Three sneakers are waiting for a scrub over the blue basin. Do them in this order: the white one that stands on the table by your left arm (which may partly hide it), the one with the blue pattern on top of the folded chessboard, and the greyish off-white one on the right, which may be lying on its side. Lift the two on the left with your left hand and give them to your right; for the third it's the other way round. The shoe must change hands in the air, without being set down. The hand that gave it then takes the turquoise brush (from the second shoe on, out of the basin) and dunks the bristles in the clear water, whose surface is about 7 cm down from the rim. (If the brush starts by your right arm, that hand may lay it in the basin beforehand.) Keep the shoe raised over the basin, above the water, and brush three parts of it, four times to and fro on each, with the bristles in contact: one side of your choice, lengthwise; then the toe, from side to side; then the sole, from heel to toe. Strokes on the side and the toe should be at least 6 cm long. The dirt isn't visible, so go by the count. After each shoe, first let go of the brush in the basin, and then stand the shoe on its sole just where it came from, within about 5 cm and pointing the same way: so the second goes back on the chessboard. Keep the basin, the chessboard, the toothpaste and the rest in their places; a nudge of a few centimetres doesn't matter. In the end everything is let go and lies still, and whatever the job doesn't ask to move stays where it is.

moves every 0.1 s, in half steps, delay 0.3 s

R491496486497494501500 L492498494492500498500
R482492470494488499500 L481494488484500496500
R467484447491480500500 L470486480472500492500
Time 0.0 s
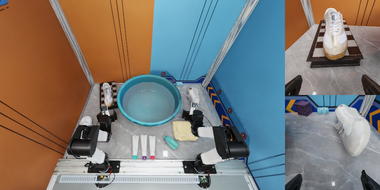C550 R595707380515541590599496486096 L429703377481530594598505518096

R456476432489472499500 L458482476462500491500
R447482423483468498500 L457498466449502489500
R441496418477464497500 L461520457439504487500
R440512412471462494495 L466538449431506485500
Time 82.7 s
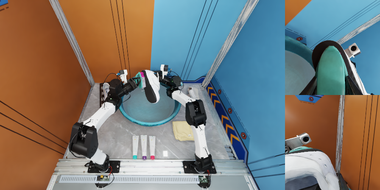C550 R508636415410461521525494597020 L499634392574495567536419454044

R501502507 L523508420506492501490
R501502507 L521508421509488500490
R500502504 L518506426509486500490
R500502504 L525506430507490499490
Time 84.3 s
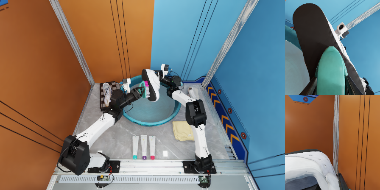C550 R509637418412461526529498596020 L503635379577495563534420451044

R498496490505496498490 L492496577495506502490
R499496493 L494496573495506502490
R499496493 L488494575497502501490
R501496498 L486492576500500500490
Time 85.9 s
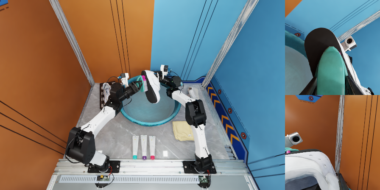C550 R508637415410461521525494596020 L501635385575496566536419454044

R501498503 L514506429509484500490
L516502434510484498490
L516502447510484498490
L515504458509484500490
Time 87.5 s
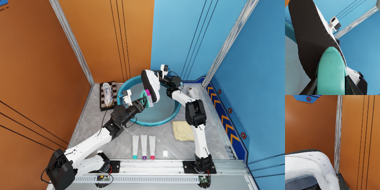C550 R508637416411461523527496596020 L506636359569490572538421452044

L504510497
L503508499
L503506499
L503506499
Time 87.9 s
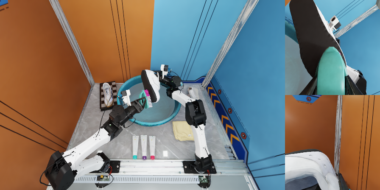C550 R508637416411461523527496596020 L505636358570491571538421452044

L503506499
L503504499
hold
hold
hold
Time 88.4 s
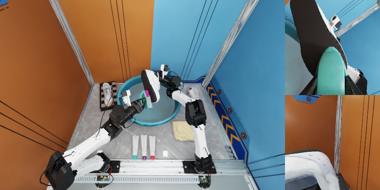C550 R508637416411461523527496596020 L505637358570492571538420453044

L527512509499504502490
L553522519497506501490
L554522521496506500490
L526494541499512497490
R491496495 L496476561496516498490
R482498491 L488472571496524498490
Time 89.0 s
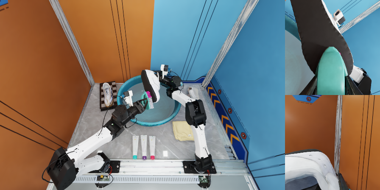C550 R510637417411461524528495596021 L510642360572495569539420454044

R481496488 L483472577496518498490
R490496493 L487476568496518498490
R497496496 L492480563496514500490
R498498495 L489484569496510500490
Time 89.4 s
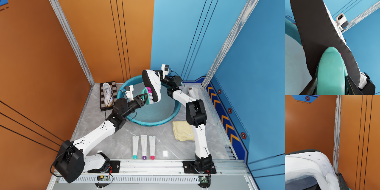C550 R509637417411461524528496596021 L507639371575495566537420452044

R498498495 L488486575496508500490
R497498492 L487488572496506498490
R497500492 L485490578494504499490
R497500492 L484490579494504499490
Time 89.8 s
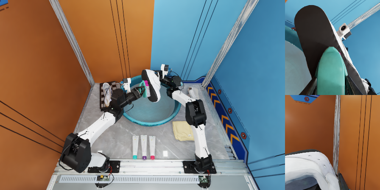C550 R509637418412460525529496596021 L503636382577495564535420451044

R497500492 L485490578494504499490
R499500493 L480486578496500498490
R500500496 L478484577499498497490
L477482574499496497490
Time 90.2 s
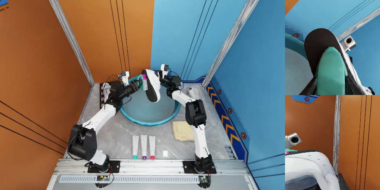C550 R509636417411461524528496596021 L499633395577495564535420451044

L498492526500496496490
R503500504 L519504476500494496490
R503500506 L529510448500494496490
R507498508 L534512425
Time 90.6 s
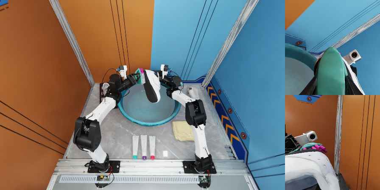C550 R508636416411461522526494596021 L496631405575494565536421451044

R509498514495506504490 L541510416
R508498515494508503490 L541510417
R507498517494508503490 L540508415501504498490
R505500516494508503490 L538510414501502498490
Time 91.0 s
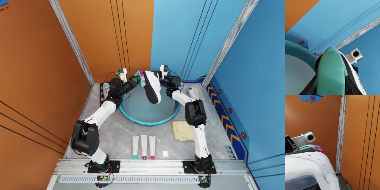C550 R508636414410462519524493597021 L498634396572494569538420454044

R506500514495506502490 L533508418
R503502511497506501490 L530506416503496499490
R503502508 L527506417505492498490
R504500505 L522506423505488498490
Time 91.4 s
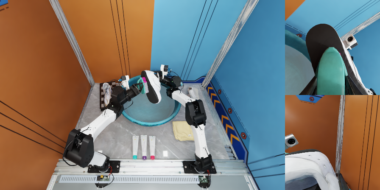C550 R508636415410461521525494597021 L502636383572494569538420454044

L528508429504490497490
L534510434502494496490
L538514436
L522506484498510499490
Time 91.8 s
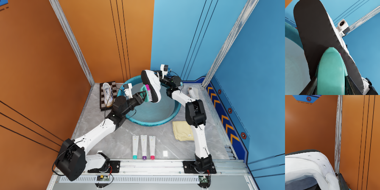C550 R508636417411461523527496596021 L507638369571494570539420454044

L504496531493522501490
L496492559492532503490
R497500494 L491486574493526501490
R493500487501494498490 L491482570494522499490
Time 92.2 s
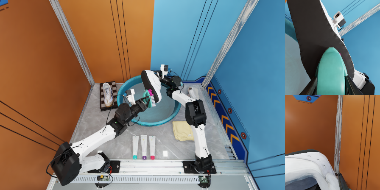C550 R509637417411461524528495596021 L510640364571493570538420453044

R492502485501492498490 L494482560496518498490
R490502484501492498490 L491480565496512498490
R490502484502490496490 L487482572496508498490
R490500484504492497490 L486484570496506498490
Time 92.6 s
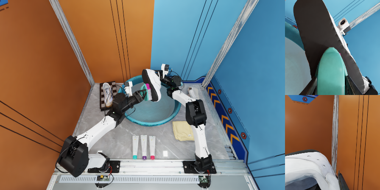C550 R510636419412460527531497595021 L506638377576495565536420452044

R492498485504492497490 L484484575496504500490
R495498488 L483486577494504499490
R496498491 L483488577494504499490
R497496494 L480488578496502498490
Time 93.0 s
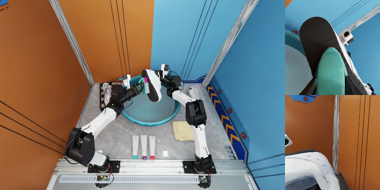C550 R509637418411461525529497596021 L502635388577495564535420452044

R499496497 L477486578499498497490
L477484574
L496494525499494497490
L516504474499494497490
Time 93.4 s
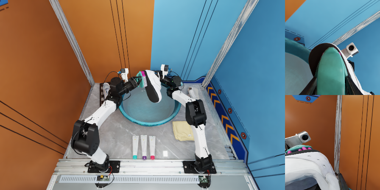C550 R509637417411461523527496596021 L498632400577494564535420451044

L523510447499492497490
R503496506 L531514428499494497490
R505494512498506504490 L536510417
R506496514495508504490 L537508420
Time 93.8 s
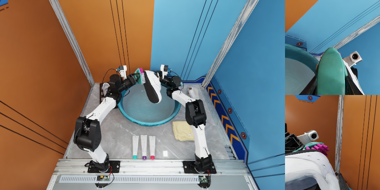C550 R508637415410462520524494597021 L496632402573494568537420453044

R508496515495508504490 L536508417
R508496515495508504490 L537506416502502496490
R507498513496506503490 L532506420
R507500513496506503490 L529504418504496497490
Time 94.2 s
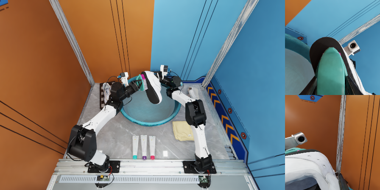C550 R508637415410462520524494597021 L500635390572495569538420454044

R506500510 L524502418506490497490
R505500507 L522502423506486497490
R503502506 L522500432506486497490
R503502504 L518498448506486497490
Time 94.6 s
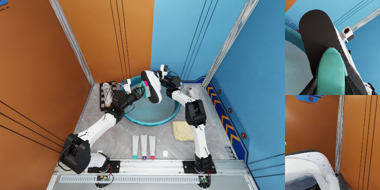C550 R508636416411461522526495596021 L505638376572495569538420454044

R502504501 L515502458505486496490
R502504501 L512502463505488496490
L511500470505490496490
L506496480504494497490
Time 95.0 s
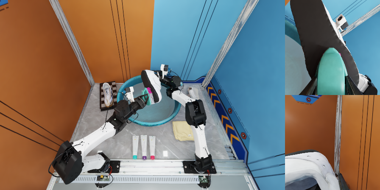C550 R508636416411460524527496596021 L510640365569493572540421454044

L495492488
L487488491502500496490
L480488490
R499502497 L480486490501502498490
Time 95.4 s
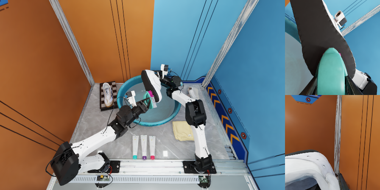C550 R508636417411460524528496596021 L511641361567493574541421455044

R499504497 L480488490499504497490
R499502497 L481494493
L485498494498504499490
L493502496
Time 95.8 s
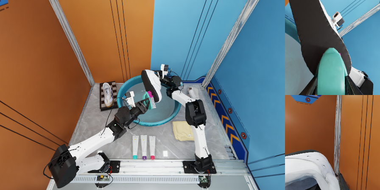C550 R508636417411460524528496596021 L509639359568491573540421453044

L496502500
hold
L496500500
R499504497 L495498502
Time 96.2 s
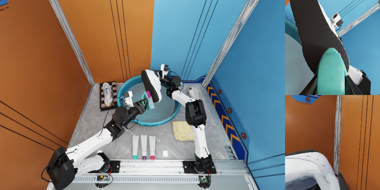C550 R508636417411460524528496596021 L508639358569492572539421453044

L496498500
L497496501
L498496499
hold
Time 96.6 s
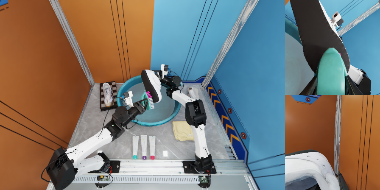C550 R508636417411460524528496596021 L508639358569492572539421453044

hold
L528506508
L556516518
L566518521
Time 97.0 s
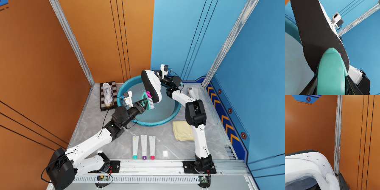C550 R508636416411461523527496596021 L508639358569492572539420453044

L536494543501504498490
R495496497 L496470563502510496490
R485496490 L484464570499518497490
R483496489 L478468577501516498490
R495496497 L488474566500518500490
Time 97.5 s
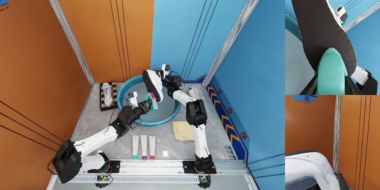C550 R511637418411461525529496596021 L513642363571494571539420454044

R504496502 L496480561499516502490
R504498502 L493484566499512502490
L490484571499508502490
L489488569499506502490
